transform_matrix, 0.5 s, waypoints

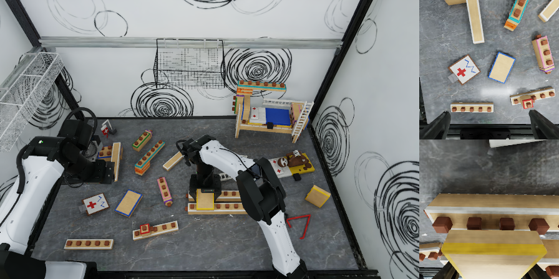R 277 -49 65, -25 0 -97, 0 -100 0, 64. L 265 291 227, 26 0 -97, 0 -100 0, 90. Camera -131 -49 897, 64 -2 -77, -1 -100 1
right matrix: 0.967 0.000 -0.254 0.277 -0.001 -1.000 -0.004 -0.049 -0.254 0.004 -0.967 0.065; gripper: 0.064
left matrix: 0.967 -0.004 0.255 0.265 -0.005 -1.000 0.003 0.291 0.255 -0.004 -0.967 0.227; gripper: 0.090

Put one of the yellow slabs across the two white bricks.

right matrix: 0.968 0.007 -0.252 0.277 0.006 -1.000 -0.005 -0.049 -0.252 0.004 -0.968 0.057; gripper: 0.022
left matrix: 0.968 -0.004 0.252 0.264 -0.006 -1.000 0.005 0.292 0.252 -0.006 -0.968 0.227
